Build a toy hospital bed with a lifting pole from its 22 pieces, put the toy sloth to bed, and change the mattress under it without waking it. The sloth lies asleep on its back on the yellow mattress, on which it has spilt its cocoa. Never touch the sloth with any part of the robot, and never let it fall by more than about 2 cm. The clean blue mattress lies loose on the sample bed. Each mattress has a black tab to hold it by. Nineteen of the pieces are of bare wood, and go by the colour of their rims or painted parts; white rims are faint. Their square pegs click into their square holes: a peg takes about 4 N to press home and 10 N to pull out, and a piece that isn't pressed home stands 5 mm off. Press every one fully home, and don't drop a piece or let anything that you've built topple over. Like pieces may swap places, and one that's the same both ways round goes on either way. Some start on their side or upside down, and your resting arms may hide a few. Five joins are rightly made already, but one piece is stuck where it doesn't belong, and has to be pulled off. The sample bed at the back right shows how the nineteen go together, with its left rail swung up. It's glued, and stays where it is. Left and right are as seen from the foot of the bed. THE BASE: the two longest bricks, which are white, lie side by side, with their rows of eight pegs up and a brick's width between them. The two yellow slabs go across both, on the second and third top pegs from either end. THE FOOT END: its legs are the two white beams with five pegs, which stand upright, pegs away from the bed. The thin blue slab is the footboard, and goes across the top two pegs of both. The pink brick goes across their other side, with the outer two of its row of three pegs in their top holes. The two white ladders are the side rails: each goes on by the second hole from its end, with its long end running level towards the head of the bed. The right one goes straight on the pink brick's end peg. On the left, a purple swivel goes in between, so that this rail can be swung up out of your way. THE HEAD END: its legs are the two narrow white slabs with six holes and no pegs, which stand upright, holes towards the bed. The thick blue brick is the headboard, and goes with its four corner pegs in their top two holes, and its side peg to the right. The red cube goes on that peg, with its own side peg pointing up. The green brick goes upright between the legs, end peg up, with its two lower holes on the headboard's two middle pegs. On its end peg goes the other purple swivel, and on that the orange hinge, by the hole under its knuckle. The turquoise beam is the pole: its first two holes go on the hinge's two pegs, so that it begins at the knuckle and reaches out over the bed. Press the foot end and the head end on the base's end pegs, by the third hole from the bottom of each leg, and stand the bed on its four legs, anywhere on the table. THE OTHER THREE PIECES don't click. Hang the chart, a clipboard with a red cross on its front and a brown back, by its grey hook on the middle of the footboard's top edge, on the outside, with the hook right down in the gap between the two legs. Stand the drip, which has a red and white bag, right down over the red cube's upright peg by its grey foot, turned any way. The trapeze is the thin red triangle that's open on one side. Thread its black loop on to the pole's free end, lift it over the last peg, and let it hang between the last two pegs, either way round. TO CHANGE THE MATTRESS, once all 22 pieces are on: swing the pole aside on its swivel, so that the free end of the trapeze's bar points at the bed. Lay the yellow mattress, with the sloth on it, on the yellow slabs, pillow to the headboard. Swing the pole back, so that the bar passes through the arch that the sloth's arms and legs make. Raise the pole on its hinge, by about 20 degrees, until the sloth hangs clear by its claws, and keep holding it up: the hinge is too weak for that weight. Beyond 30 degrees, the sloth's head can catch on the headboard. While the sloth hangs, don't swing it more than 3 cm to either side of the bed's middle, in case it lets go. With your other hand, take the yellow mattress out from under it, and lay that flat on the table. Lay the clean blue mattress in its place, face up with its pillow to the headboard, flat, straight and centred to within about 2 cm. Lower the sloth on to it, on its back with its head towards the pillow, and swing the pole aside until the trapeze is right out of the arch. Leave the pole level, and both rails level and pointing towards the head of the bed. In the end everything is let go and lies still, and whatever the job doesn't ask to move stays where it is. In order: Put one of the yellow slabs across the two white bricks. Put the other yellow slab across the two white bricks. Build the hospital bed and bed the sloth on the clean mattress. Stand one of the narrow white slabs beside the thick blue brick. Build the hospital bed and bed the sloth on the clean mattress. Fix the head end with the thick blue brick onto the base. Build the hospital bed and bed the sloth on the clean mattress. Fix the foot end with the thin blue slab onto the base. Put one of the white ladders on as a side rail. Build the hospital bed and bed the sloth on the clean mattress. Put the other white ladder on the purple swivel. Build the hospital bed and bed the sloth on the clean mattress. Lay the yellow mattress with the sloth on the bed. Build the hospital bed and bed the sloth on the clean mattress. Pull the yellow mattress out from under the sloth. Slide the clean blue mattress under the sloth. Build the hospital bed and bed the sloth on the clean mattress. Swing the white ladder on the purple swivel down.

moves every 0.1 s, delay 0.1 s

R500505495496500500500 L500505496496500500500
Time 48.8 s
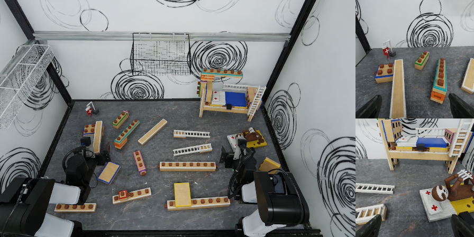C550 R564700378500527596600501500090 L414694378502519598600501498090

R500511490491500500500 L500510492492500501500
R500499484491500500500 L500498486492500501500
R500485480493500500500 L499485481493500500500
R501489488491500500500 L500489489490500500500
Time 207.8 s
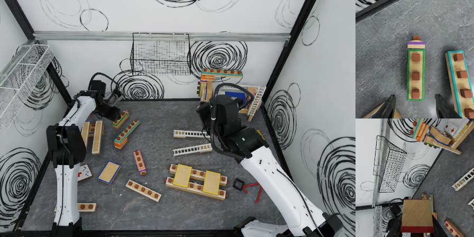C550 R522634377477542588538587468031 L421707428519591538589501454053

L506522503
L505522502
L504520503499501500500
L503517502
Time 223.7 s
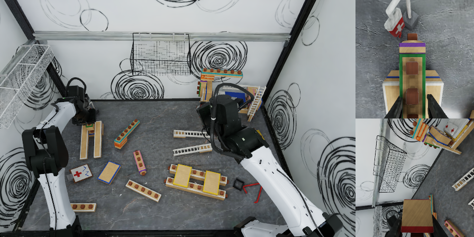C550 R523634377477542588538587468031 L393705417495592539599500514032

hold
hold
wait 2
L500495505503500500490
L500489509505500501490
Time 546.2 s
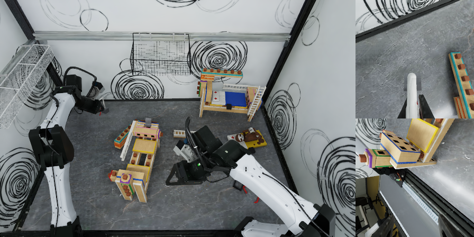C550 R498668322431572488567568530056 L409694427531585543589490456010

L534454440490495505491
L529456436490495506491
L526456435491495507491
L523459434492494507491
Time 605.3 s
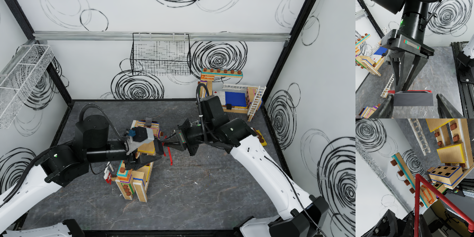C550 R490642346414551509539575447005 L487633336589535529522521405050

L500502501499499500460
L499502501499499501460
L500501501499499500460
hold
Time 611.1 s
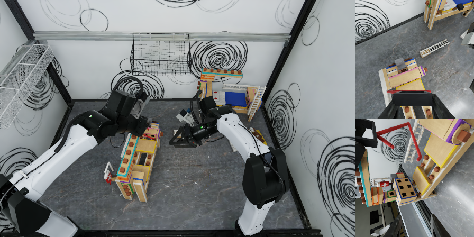C550 R497669361415550484545585527036 L469655378534571562587500451042

R503494498 L494492498501497500490
R503495498 L494492498501497500490
R503495498 L494492498501497500490
R503495498 L494492498502497500490
R503495498 L494492498502497499490
R503495498 L494493498501497499490
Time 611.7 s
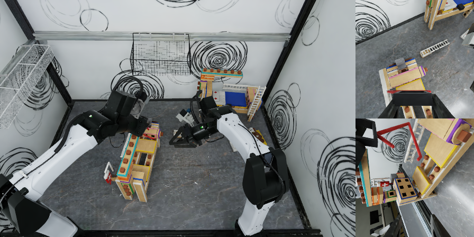C550 R497669361415550484545585527036 L469655378534571562588501452042

R502495498 L495493498
R502497498 L495493498
R501499499 L495493498
L495493498
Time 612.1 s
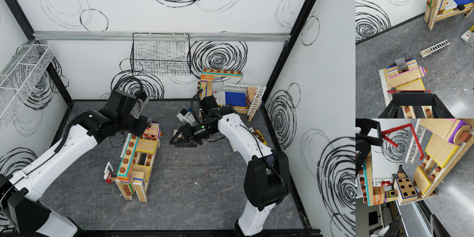C550 R497667360415551486546585527036 L469655378534571562588500452042

L495493498
L495493498
L496495498
L498497499
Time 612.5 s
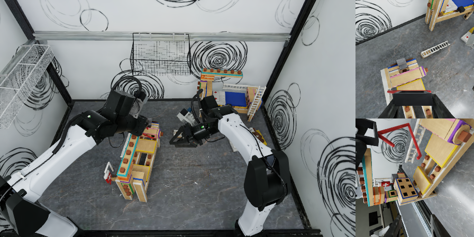C550 R497667360415551486546585527036 L468654378533570563588500453042

hold
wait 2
L498502492499499501490
L497504484498499500490
L497504481
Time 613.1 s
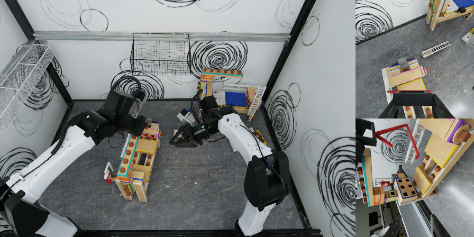C550 R497668360415551486546585527036 L468653377533570564589500454042

L497505481
L498506486
L499508489
L498509493
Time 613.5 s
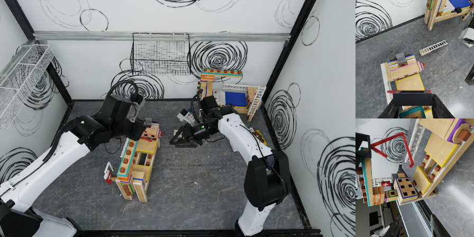C550 R497668360415551485546585526036 L467652372534569564589499454042

L496509496
L493508499498497502490
L490508500498494502490
L488508499498491501490
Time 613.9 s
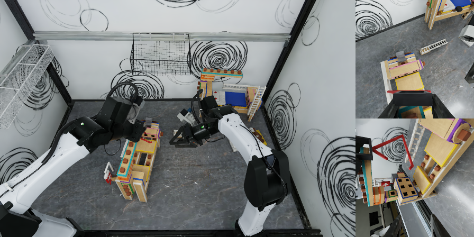C550 R497668360415551485546585526036 L466652371533570564589499455042

L487508499498488501490
L488507499498487501490
L489507499498487501490
L492506497498490501490
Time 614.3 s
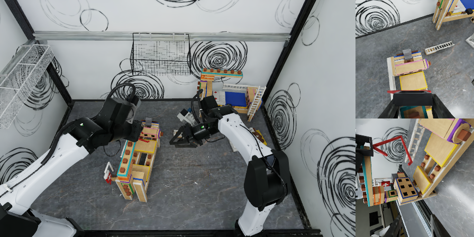C550 R497668360415551485546585526036 L463653371526570567594499465042

L493506497499492501490
L494505496499492501490
L493505496499491501490
L493506495499488501490
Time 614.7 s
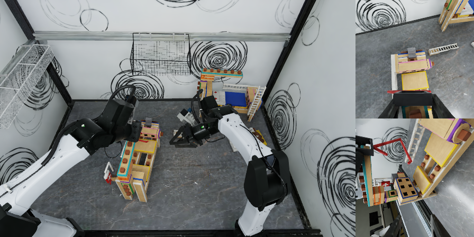C550 R497668360415551485546585526036 L462653370521570568596499473042

L493506494498486501490
L497505495499487502490
L501503497499488502490
L504501501499490502490
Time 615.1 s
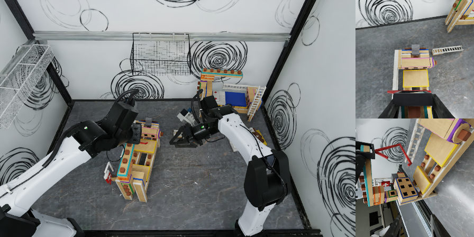C550 R497668360415551485546585526036 L462653368514570570598498483042

L504504503499492502490
L504506503499496502490
L505505502499500502490
L508505502499503502490
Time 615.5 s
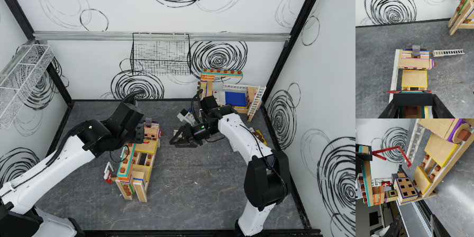C550 R497668360415551485546585526036 L463652367510570571599498488042

L508505502499503502490
L507505502499503502490
L507505502499503502490
L507505502499503502490
L507505503499503502490
L507505502499503502490
L506505503
L505504502
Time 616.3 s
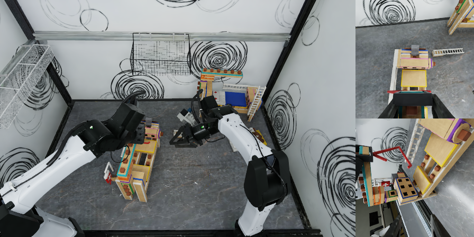C550 R497668360415551485546585526036 L464652367510570571599499487042

L505504502
L505504503
L505504503
L505504502
L505503502
L505503502
L505504503
L505504503
L505504503
L505504503
L505504502
L504503502
L503501501
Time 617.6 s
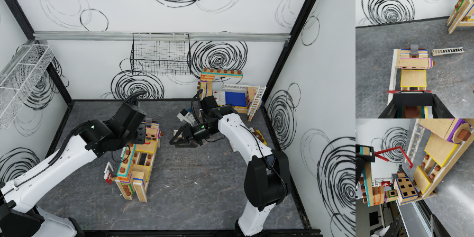C550 R497668360415551485546585526036 L464653368510571570599499486042

L502500501
L502499501
hold
hold
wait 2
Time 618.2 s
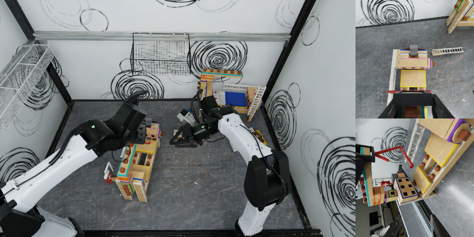C550 R497668360415551485546585526036 L465653368511571570599499486042

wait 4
L499499500
L498498500501500499490
L498498499
L497498497
L495499493
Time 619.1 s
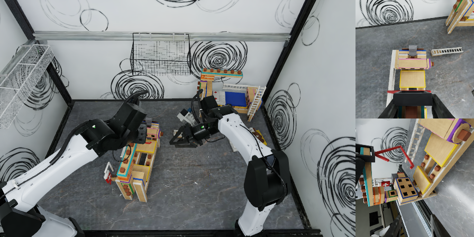C550 R497668360415551485546585526036 L465653368511570570599499485042

L494500489
L493500485
L491500482
L490500483
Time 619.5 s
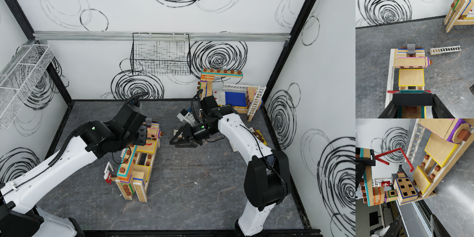C550 R497668360415551485546585526036 L466653366513570570599499483042

L489501484500497500490
L489502489499496501490
L489503491500496501490
L489503493500496501490
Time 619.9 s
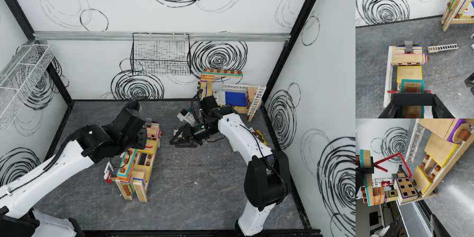C550 R497668360415551485546585526036 L466653363514570570598498482042

L489505493500497500490
L489507495500497500490
L489509495500497500490
L490508497500497500490
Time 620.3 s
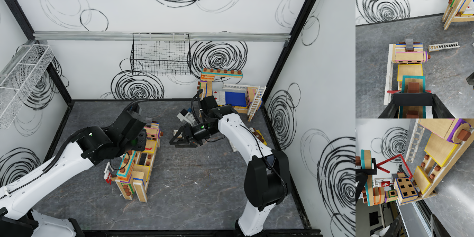C550 R497668360415551485546585526036 L466654362514570570598498482042

L491507497500497500490
L491504498500497500490
L492502498501497500490
L492501498501497500490
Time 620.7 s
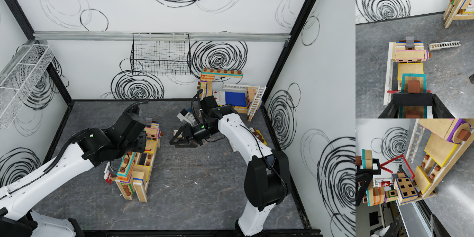C550 R497668360415551485546585526036 L465656361513571569598499482042

L492501498501497500490
L492501498501497500490
L492501498501497500490
L492501498501497499490
L492500498501497499490
L494499499
L495499500
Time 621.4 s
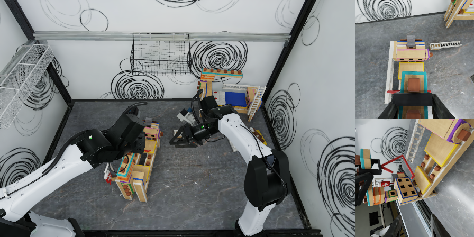C550 R497668360415551485546585526036 L465656361513571570599499483042

L496500500
L496500500
L496500500
L496500500
L496500500
L496501500
L497500500
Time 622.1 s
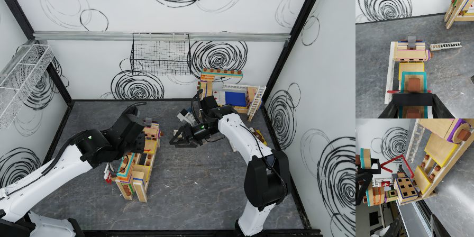C550 R497668360415551485546585526036 L464656361513570570599498484042

L498500500
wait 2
L499500500500500501532
L499500500500500501532
L499500499500500500529
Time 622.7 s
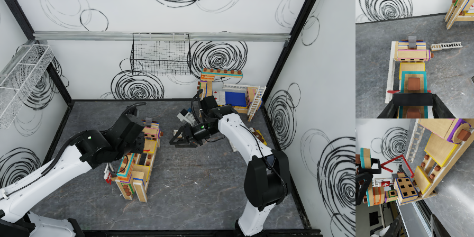C550 R497668360415551485546585526036 L464656361512570570599498484057

hold
hold
hold
hold
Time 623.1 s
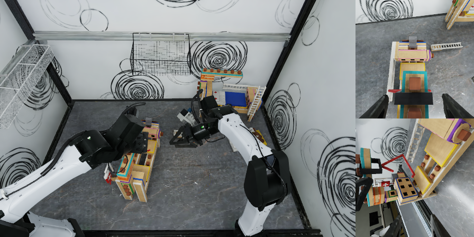C550 R497668360415551485546585526036 L464656361512570570599498484072

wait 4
R502504506494505496514 L498497497499500501500
R503509512488510492514 L497494495498500502500
R505514520483515488508 L496487492497500502500
R505517526479518486500 L497478491
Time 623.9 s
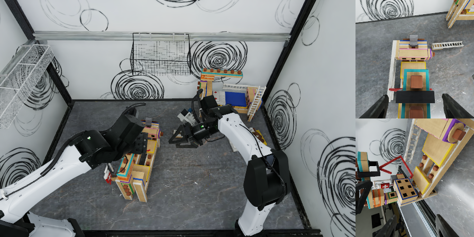C550 R497668361416553486550584520049 L463656360511571570599499485072

R507521531476523484500 L501472493497500496500
R510523534474526483500 L504473494496500493500
R512524535474529482500 L504483501493500486500
R513525536474530483500 L504492508490500480500
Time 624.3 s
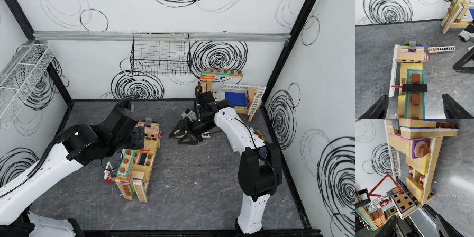C550 R498674370422562490562578492050 L463645358516569571599492485072

R513526535474531483500 L500499515489499474500
R514527535475531484500 L500494518490499469500
R516528535475532484500 L501494520491502464500
R517529534476533484500 L502495521492504461500
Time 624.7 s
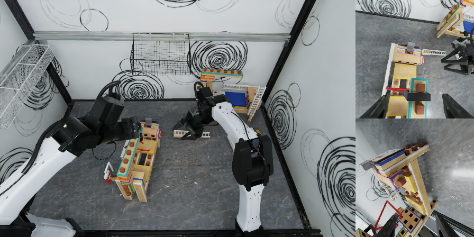C550 R501681382430571496565562457050 L459645364527571565595469494072

R519529533477534484500 L502503522492507460480
R519530531478534485500 L503508522492510459480
R521531530479535485500 L501515520493513459488
R522532530479536485500 L498517517495514459500
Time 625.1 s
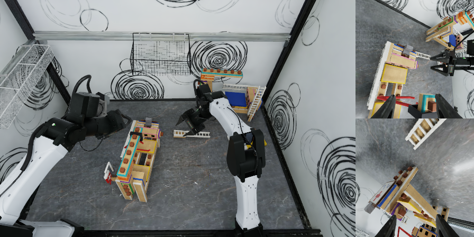C550 R506688392439579501555543428050 L452651372549564559578438503053

R522532530480537486500 L494515516499515459500
R523533529481537486500 L491511516503514459500
R523533526483535487500 L488509521508513461500
R522532525485534488500 L485513525510512463500
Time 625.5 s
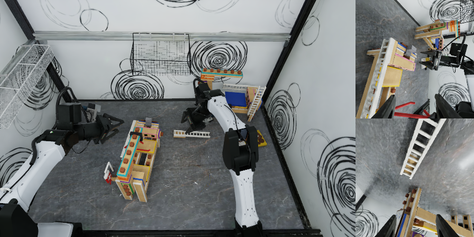C550 R510696402450586505531524408050 L445663377571546554550414508053

R519530521488529490500 L487515526511512469500
R516528519490525491500 L489513524512510473500
R510527515493516493500 L495509518513510479500
R504526513496510495500 L497509513514510482500
